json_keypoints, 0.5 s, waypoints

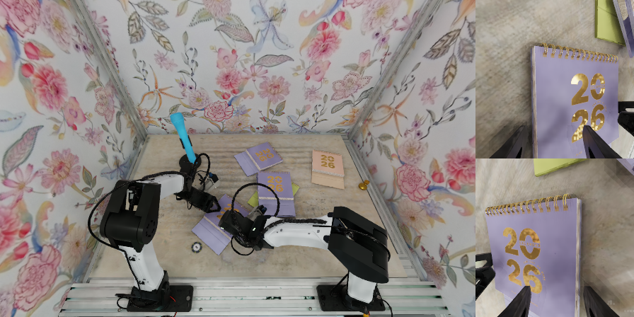R 231 60 30, 49 23 -84, -57 -65 -51, 52. L 312 155 28, -1 -61 -79, -54 -66 52, 54. Camera -61 60 798, 64 0 -77, 0 -100 0
{"right": {"points": [172.2, 32.1, 130.6, 251.2, 82.8, 47.8, 210.6, 36.4, 11.5]}, "left": {"points": [313.1, 227.8, 122.8, 291.4, 130.2, 47.0, 331.6, 179.0, 8.6]}}

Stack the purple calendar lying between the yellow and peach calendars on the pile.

{"right": {"points": [181.4, 37.2, 136.0, 262.2, 95.3, 60.1, 223.7, 51.9, 19.1]}, "left": {"points": [294.1, 217.1, 119.1, 268.4, 116.0, 49.3, 304.5, 163.3, 6.3]}}
